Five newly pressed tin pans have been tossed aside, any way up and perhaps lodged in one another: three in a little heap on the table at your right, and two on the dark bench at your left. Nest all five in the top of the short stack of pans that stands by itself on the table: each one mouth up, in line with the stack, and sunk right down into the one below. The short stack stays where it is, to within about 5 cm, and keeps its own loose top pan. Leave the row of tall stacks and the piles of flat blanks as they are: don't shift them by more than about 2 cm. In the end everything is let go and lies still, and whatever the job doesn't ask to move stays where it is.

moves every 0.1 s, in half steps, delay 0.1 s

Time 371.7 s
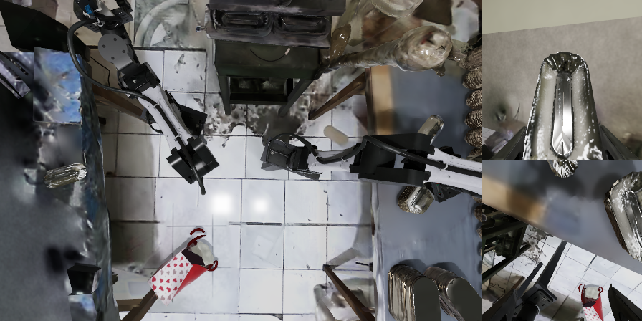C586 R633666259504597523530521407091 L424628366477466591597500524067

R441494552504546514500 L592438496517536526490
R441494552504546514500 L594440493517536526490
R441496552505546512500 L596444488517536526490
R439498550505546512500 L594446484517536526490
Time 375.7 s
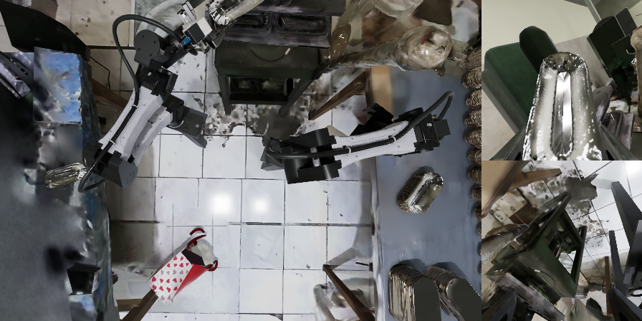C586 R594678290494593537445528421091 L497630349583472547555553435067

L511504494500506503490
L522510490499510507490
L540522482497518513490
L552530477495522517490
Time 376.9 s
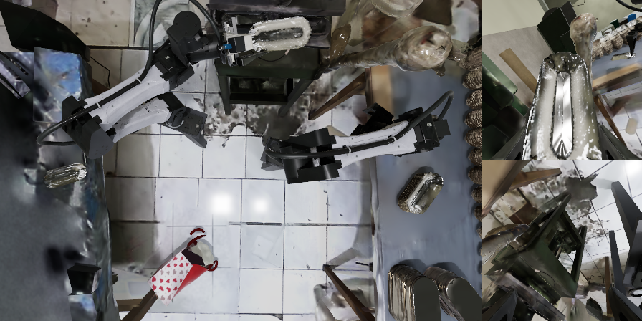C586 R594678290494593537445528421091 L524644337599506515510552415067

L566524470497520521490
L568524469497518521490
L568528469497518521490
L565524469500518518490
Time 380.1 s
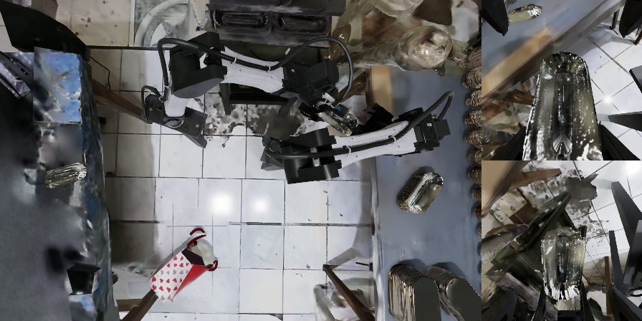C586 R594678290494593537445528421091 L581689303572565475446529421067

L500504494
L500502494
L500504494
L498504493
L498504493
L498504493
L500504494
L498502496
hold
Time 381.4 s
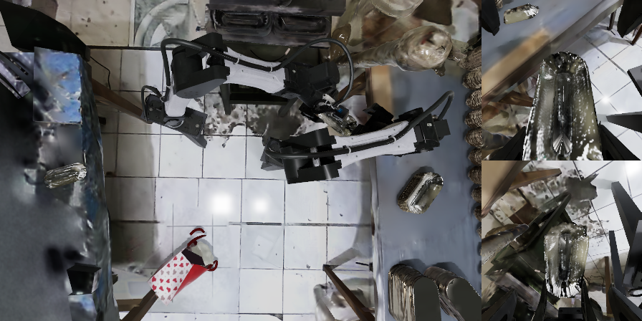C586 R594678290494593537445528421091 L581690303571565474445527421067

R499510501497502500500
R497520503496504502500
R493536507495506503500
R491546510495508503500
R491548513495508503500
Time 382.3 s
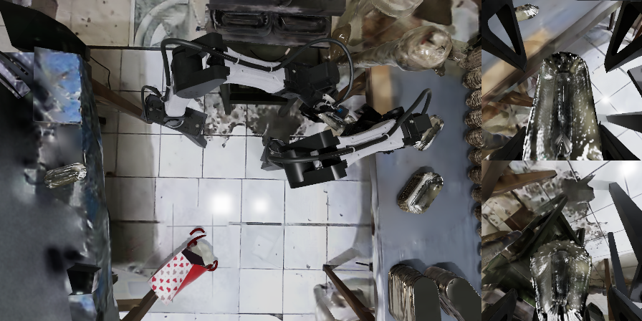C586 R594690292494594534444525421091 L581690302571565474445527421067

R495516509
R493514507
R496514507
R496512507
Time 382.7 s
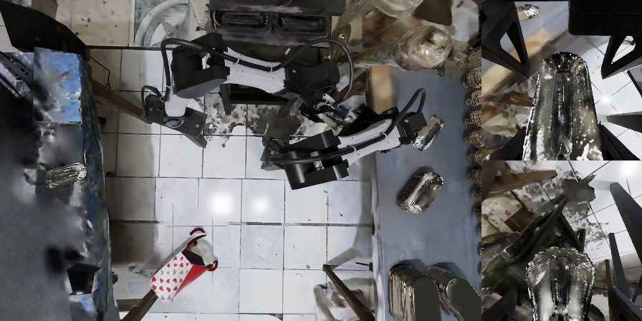C586 R593693294495594535444526421091 L581690302571565474445527421067

R496510507
R496510507
R495508509501502501500
R493506507
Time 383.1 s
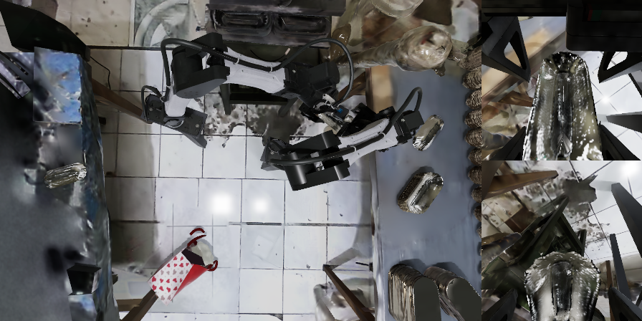C586 R593694294495594535444526421091 L581690302571565474445527421067

R493504507
R496500507
R496498504
R497498503
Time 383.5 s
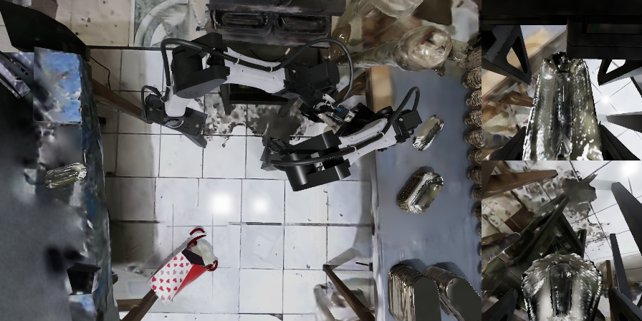C586 R593695295495594535444526422091 L581690302571565474445527421067

R497498503
R497498503
R497498503
R497498503
R497500503501502501460
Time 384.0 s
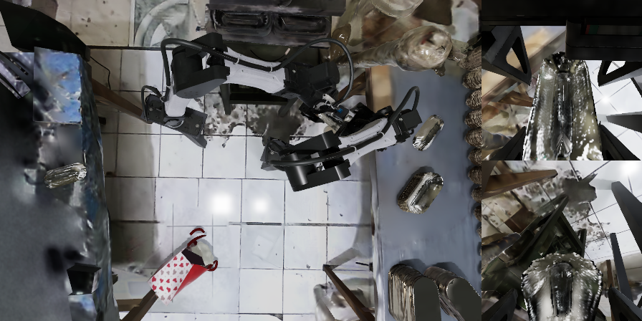C586 R593695295494594535443526422091 L581690302571565474445527421067

R499500501501502501460
R499500501501500501460
R499500501501500501460
R499500501501500501460
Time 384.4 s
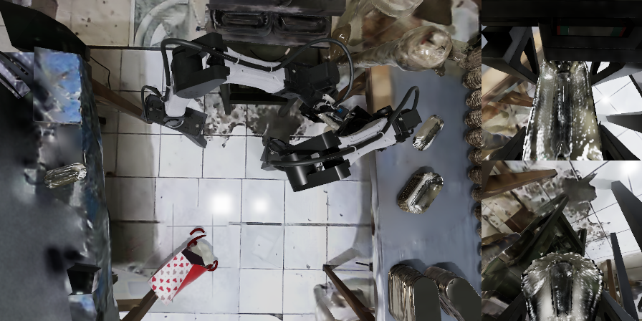C586 R593695295494594535443526422067 L581690302571565474445527421067

R499500501501500501460
L500500500500500500525
L500500500500500500525
L500500500500500500521
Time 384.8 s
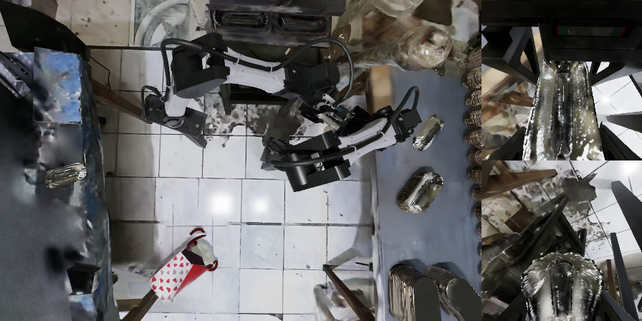C586 R593695295494594535443526422067 L581690302571565474445527421090

hold
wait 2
R509494492 L492492503
R519488485 L483484507
R541490475495496490490 L467470513
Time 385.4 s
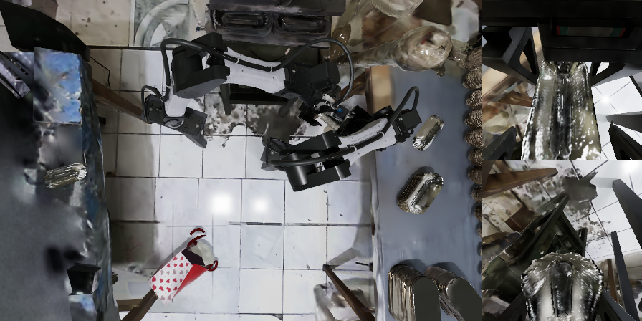C586 R592696294493593535441524423067 L580690302570566473445527421091

R562488472492490479490 L454456516
R576496471485484465490 L449444524501504501500
R587506471479482457490 L448442532502506504500
R586510469472482454490 L460436536503514508500
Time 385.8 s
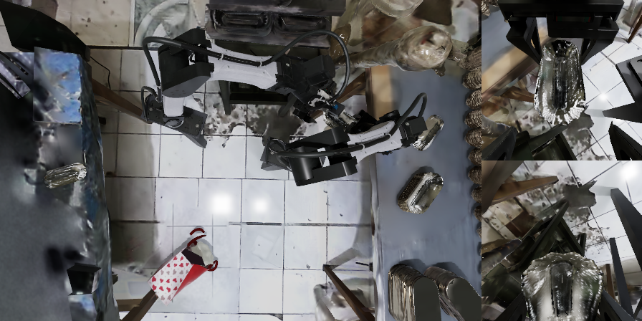C586 R601696292502595533448529420067 L571683305567569473443525421091

R579514465466482457490 L474422538503520508500
R573516463464482460490 L494404543503530503500
R566518462461482463490 L501404544503538500500
R567508463458480466490 L507428541501542501500
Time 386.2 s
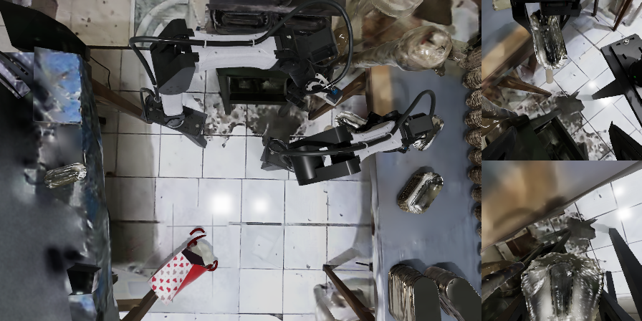C586 R615698289524595522461530413067 L565670312556576468434518427091

R571500464457478467490 L506454535500544500500
R577488461457474473490 L509466529498540496500
R583474461457470476490 L509468526499536492500
R593456462461466481490 L510474519498528490500
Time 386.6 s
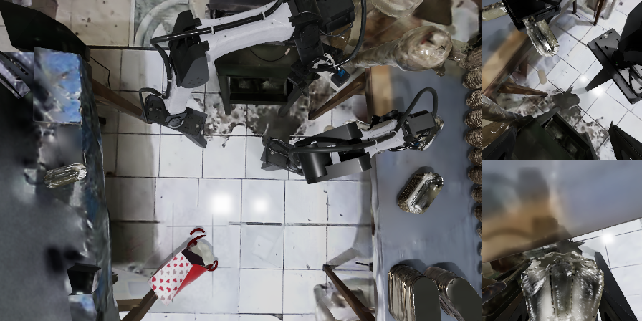C586 R623700285532594509475518405067 L563662317545579458421513441091

R601444458464464484490 L511482515498522490500
R593444452466462494490 L510494509497514492500
R585448447468458503490 L509502508497510495500
R582448444474454509490 L507506507496506499500
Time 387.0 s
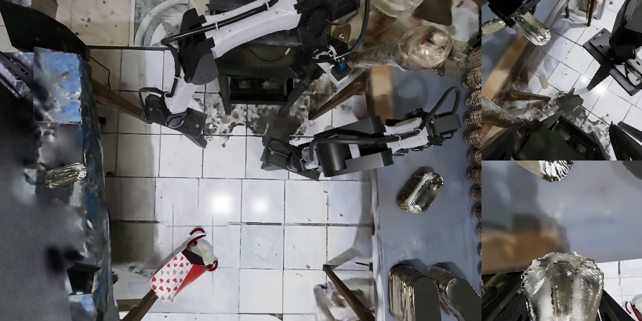C586 R635694279531595502492505400067 L564659318544577455416517448091

R580446443478450510490 L507508507
R574448443484448512490 L509508508
R569450443491446513490 L507508507
R566454441497444513490 L506508505
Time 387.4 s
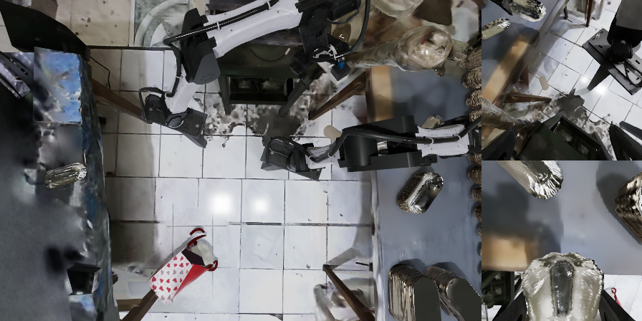C586 R645688269519598499512497401067 L564660319544577453416517449091

R563458438499444513490 L503504503
R561462437502440510490
R561466434502440507490
R561470434500438503490
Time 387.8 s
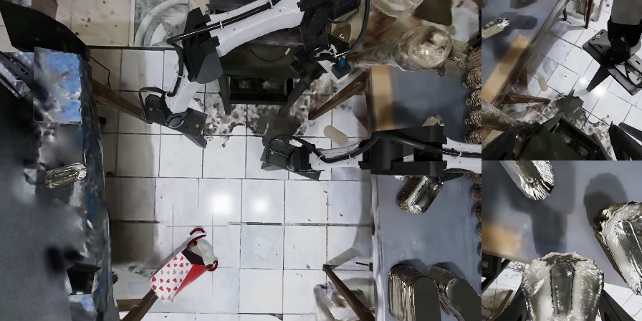C586 R652683258507600504536502407067 L565660319543576452416516449091

R560476435499438499490
R560484438494436495490
R561490440491438495490
R555508444489440498490
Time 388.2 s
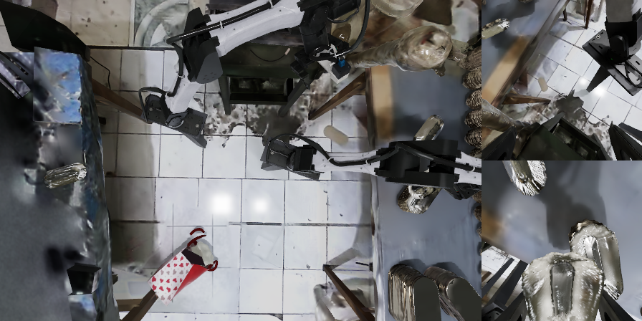C586 R662680248504600505563502422067 L565660319543576452416516449091

R548524446486444501490
R529524459486458501490
R517528469489472504490
R510526477492484503490
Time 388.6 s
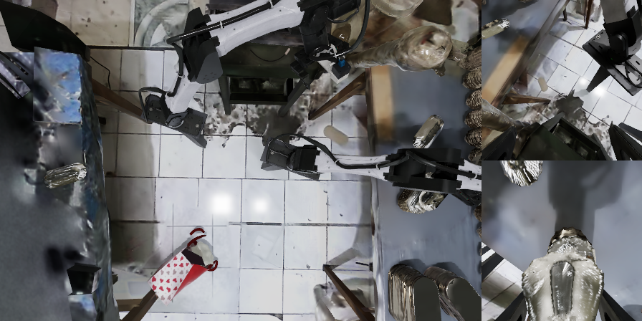C586 R666685244501600503577502436067 L565660319543576452416516449091

R507532480495490503490
R507526483495494503490
R500528484496496504490
R499530483496498504490
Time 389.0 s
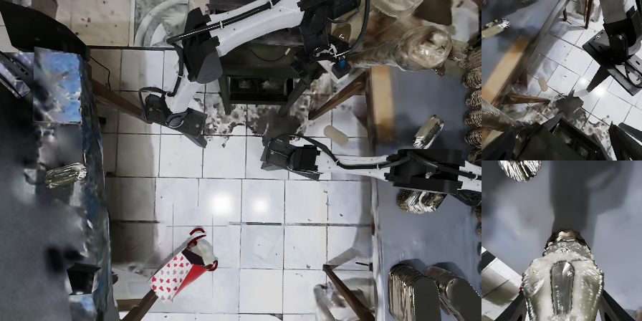C586 R667687244501600503578501438067 L565660319543576452416516449091

R498534485496498507490
R498530485496498507490
R499526486496498504490
R499528486496498504490
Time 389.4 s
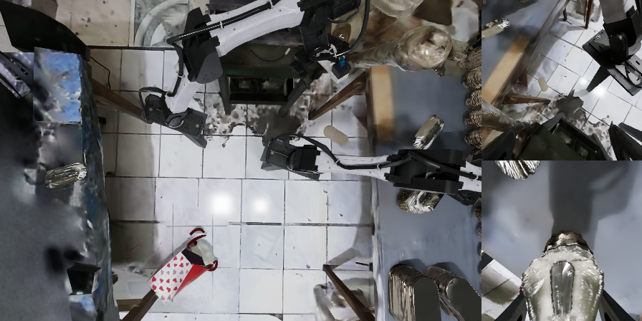C586 R667690244500600503578502438067 L565660319543576452416516449091

R496530486496498504490
R498524485
R496516486
R499508486
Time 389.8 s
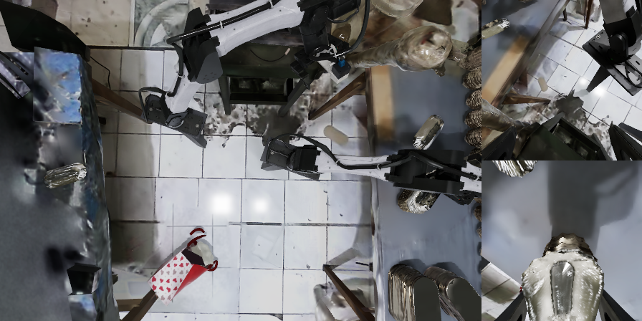C586 R667693244499600503578503438067 L565660319543576452416516449091

R499508486
R499508486
R499508486
R498508487
R499508492
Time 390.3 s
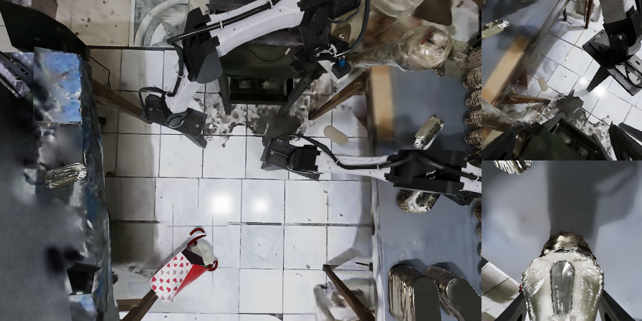C586 R667693242499600502579502438067 L565660319543576452416516449091

R498508496
R501506499
hold
hold
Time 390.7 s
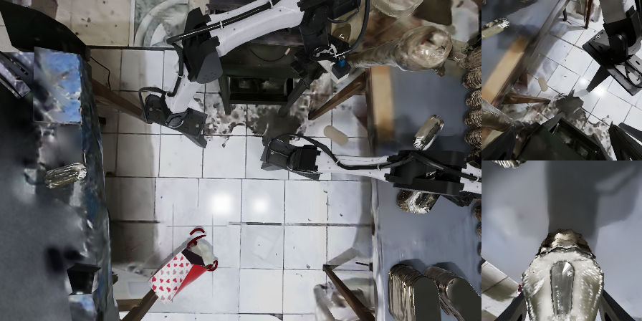C586 R666694242498600501579503439067 L565660319543576452416516449091

hold
hold
R500498500500502500520
R501498501500500500520
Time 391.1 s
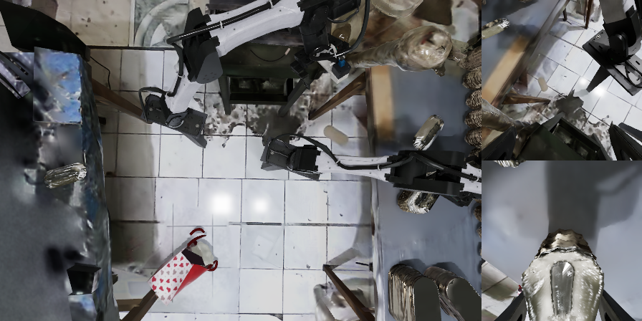C586 R666694242497600501579503439069 L565660319543576452416516449091

R500498500500502500517
R503496500
R503494500
R503494500
